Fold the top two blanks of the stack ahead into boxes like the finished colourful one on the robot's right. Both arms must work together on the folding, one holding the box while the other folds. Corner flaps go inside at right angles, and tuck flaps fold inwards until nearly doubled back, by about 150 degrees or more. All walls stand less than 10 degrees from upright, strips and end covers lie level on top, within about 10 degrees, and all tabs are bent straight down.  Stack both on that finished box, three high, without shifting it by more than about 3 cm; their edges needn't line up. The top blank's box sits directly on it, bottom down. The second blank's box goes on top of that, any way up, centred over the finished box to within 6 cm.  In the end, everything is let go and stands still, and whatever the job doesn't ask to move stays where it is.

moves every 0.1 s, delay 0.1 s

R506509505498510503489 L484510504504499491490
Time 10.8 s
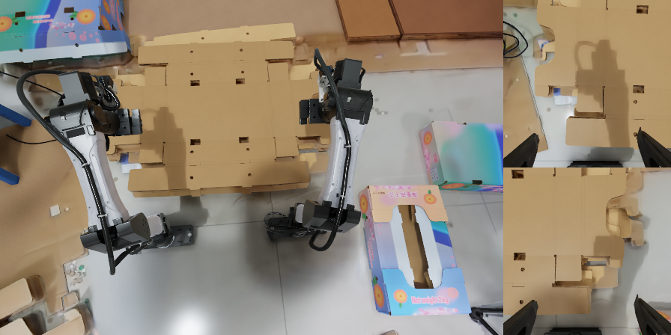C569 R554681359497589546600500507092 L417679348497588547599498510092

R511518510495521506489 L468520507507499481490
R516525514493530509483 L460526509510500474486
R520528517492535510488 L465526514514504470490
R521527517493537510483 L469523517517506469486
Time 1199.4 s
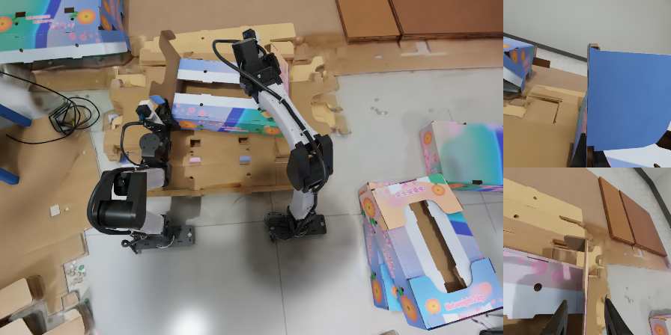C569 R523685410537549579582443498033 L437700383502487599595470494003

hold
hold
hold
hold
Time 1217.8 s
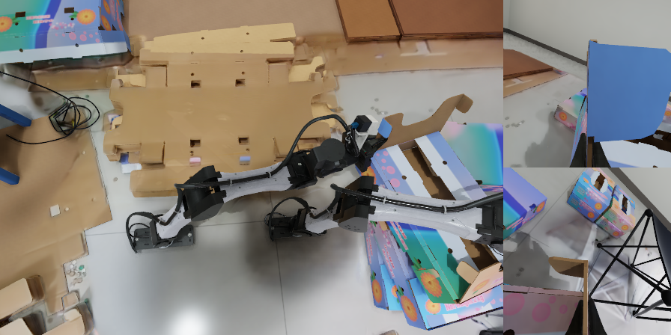C569 R668656263587550500531446422003 L595667332592491539534466412003

R510509480501503502498 L509484493500500496497
R510511479501503503498 L509484492500500496497
R510513480501503503498 L508485493500500496497
R509513482501503503498 L506486495500499496497
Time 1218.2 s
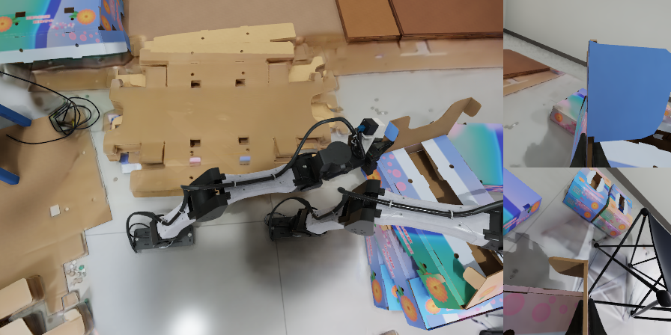C569 R670655260587549499530446421003 L599666330592491538533466412003

R508513482501503503498 L506486495500499496497
R508513482501503503498 L505485494500499496497
R508513481501503503498 L505485494500499496497
R506514483501503503498 L504485495500499496497
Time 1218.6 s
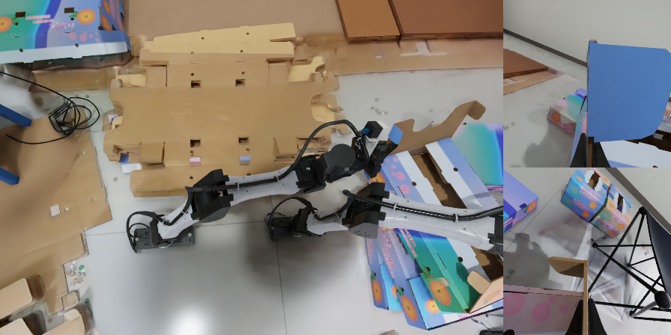C569 R672655257587549499529446421003 L601667328592491537532466412003

R505513485501503503498 L502485497500499496497
R504513487501503503498 L500485499500499496497
R503512488501502503498 L500484500500499496497
R503513488501502503498 L500485500500499496497
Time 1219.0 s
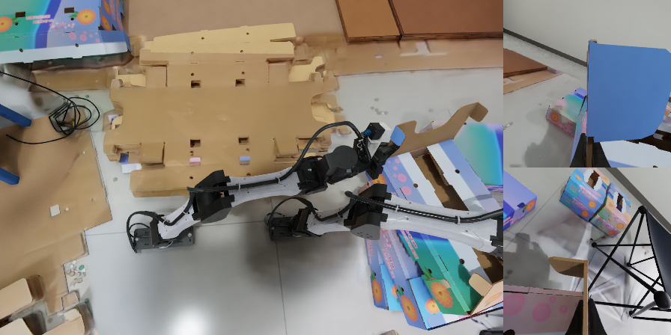C569 R673655257587549498529446421003 L602667328593491537532466412003

R503513488501503503498 L500485500500499496497
R503512490501502503498 L499487500500499496497
R502511493500502503498 L498488501500499497497
R502508494499502502498 L497488502500498497497
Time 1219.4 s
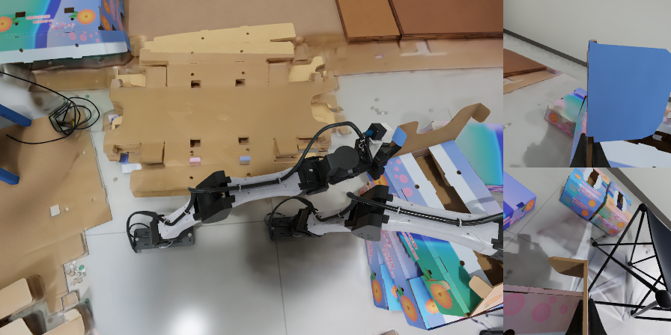C569 R673656255587550499529448420003 L602666327593491536531466411003

R500506495499502502498 L497487502500499497497
R500506495499502502498 L497489502500499497497
R500506495499502502498 L497491501
R500506496 L498493501
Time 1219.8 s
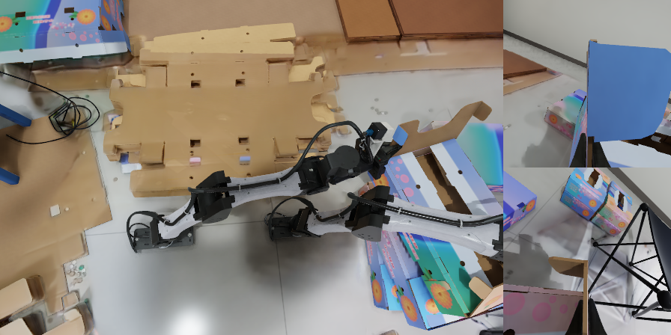C569 R674657255587550499529448420003 L602665327592490537531465412003

R500505496 L498494501
R500505497 L498494501
R500505496 L498495500
R500504497 L498496500
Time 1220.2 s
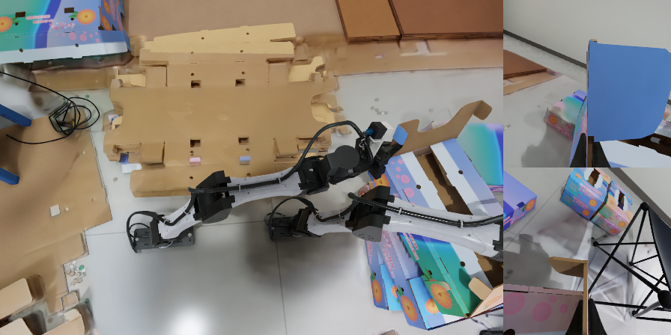C569 R674657255586550499529448419003 L602665327592489537531465412003

R500503498 L499496500
R500503498 L499497500
R500502499 L499497500
L499497501
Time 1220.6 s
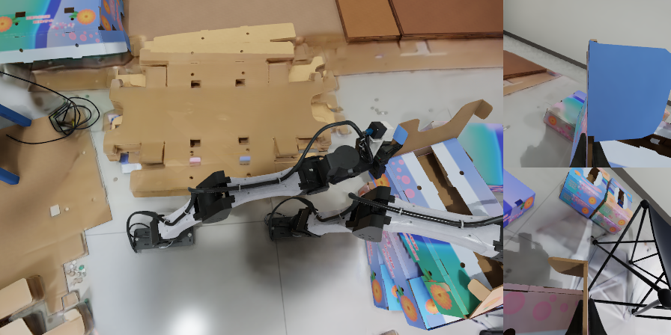C569 R674658254586551498529448419003 L602664327592489537531465412003

L499498500
L499498500
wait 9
R500500501 L499500500
R500500501 L499501500
R501503501502499500498 L499504500
R502505501503499501498 L499506500500499500498
